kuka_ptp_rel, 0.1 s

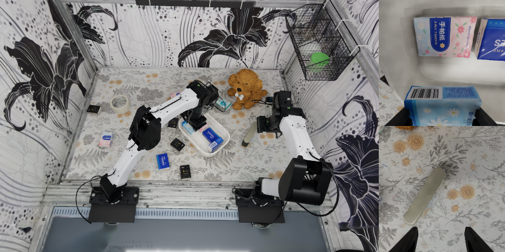R joints -8 73 56 -52 0 -8, 276 -343 137, 35 -5 -94, -1 -100 5, 57. L joints -47 137 129 -85 -4 0, 312 -16 89, 3 11 -99, -74 -66 -10, 66. Camera -191 -4 940, 50 0 -86, 1 -100 1

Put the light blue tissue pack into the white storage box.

R: GRIP(57.2)
L: PTP_REL {A1 0.04, A2 0.33, A3 -2.33, A4 2.51, A5 -0.03, A6 -0.16}
L: GRIP(55.5)
